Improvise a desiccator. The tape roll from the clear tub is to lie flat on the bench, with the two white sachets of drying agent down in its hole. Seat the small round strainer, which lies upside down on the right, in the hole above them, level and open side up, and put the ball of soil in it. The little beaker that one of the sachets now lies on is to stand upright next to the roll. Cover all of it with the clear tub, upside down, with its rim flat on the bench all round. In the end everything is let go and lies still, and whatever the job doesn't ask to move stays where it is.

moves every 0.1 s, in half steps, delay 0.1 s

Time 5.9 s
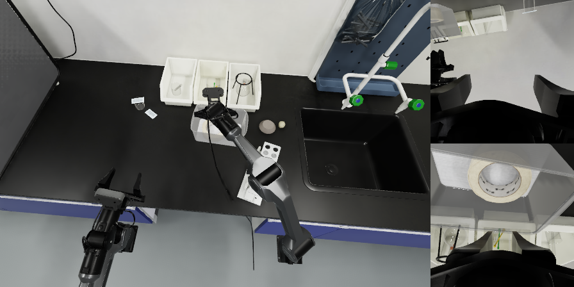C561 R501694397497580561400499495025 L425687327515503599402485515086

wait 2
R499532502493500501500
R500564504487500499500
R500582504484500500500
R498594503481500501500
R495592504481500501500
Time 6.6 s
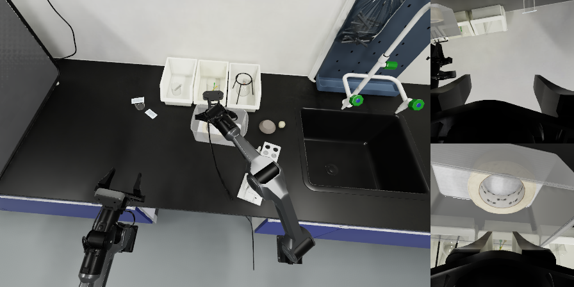C561 R502702398498583556400501496025 L425687327515503599402485515086

R495582504483500502500
R495556502489500503500
R495538502491500504500
R495530502493500505500
R495532502493500505500
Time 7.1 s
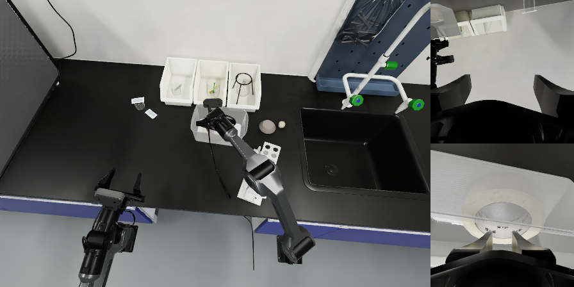C561 R502716399500588548400502496025 L425687327515503599402485515086

R496530500493500505500
R494522499493500505500
R493516501494500506500
R494514499495500504500
R495514497495500504500
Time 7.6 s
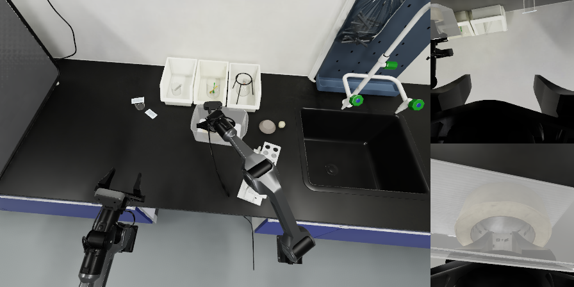C561 R502723399499590544400501495025 L425687327515503599402485515086

R497514498495500504500
R495510497495500504500
R494504499495502504540
R494498499497502505540
R496496495497502505527
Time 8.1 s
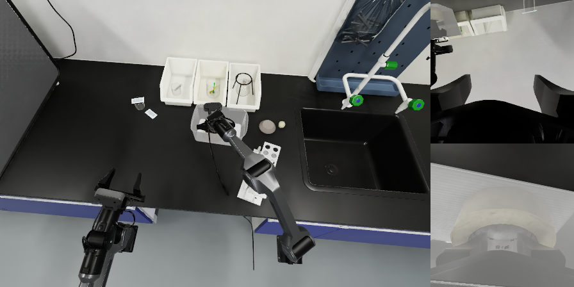C561 R502725400499590543400501495044 L425687327515503599402485515086

R499500490495502504516
R499498490496502503515
R498498492496500503514
R498498492496500503514
R498500492496500503514
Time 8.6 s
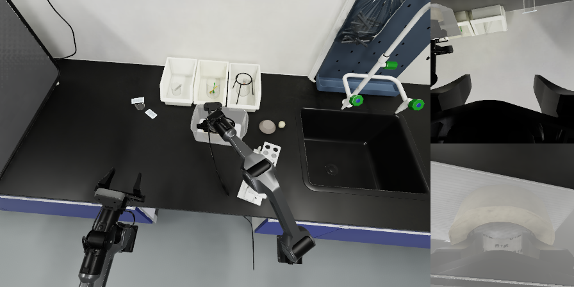C561 R502725400498590543400500495051 L425687327515503599402485515086

R498500492497500501514
R498500495498500499514
R499500497500500500514
R499500497500500500514
R497476501503500502514 L499506518485498498500
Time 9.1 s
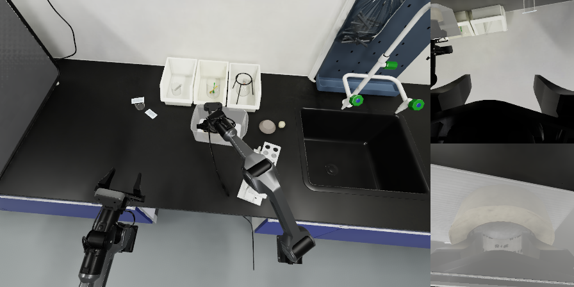C561 R502725399498591542400500495051 L425687327515503599402485515086

R496450507510500503514 L498514536470496497500
R496422507516498504514 L497512546464494494500
R494396510523496504514 L496488553473492492500
R495378513529494505514 L498470556481492489500
R497406514524494502514 L500460546492494489500
